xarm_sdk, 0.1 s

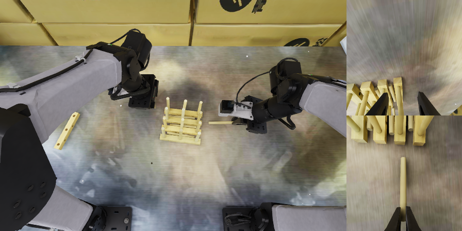R 287 -190 46, 10 39 -91, 99 -9 7, 8. L 351 82 66, 13 -26 -96, 98 -13 16, 43. Camera 78 10 572, 40 1 -92, 1 -100 0
right.set_servo_cartesian([287.0, -189.8, 46.1, 175.9, -23.5, 86.4])
right.set_gripper_position(76)
left.set_servo_cartesian([350.8, 81.5, 66.2, 170.4, 13.5, 80.3])
left.set_gripper_position(395)

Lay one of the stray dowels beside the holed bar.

right.set_servo_cartesian([292.6, -192.4, 49.7, 174.3, -22.6, 87.1])
right.set_gripper_position(0)
left.set_servo_cartesian([344.2, 82.4, 62.4, 172.4, 13.9, 80.8])
left.set_gripper_position(384)
